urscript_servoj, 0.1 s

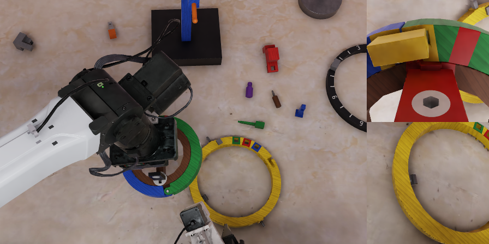R joints 94 95 48 -49 45 69, 105 -64 70, 71 -3 -70, 29 -89 34, 30. L joints -47 96 80 -63 8 -49, 222 39 148, 3 -23 -97, 4 -97 24, 12. Camera -6 -1 845, 39 0 -92, 0 -100 0
servoj([1.6338, 1.6548, 0.8461, -0.8475, 0.7861, 1.2002]) # right
rq_move(173) # right
servoj([-0.8133, 1.6765, 1.3935, -1.0940, 0.1422, -0.8638]) # left
rq_move(224) # left

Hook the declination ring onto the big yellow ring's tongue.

servoj([1.6502, 1.6746, 0.8185, -0.7721, 0.8491, 1.1936]) # right
rq_move(172) # right
servoj([-0.8677, 1.7787, 1.4788, -1.0918, 0.1350, -0.9975]) # left
rq_move(255) # left
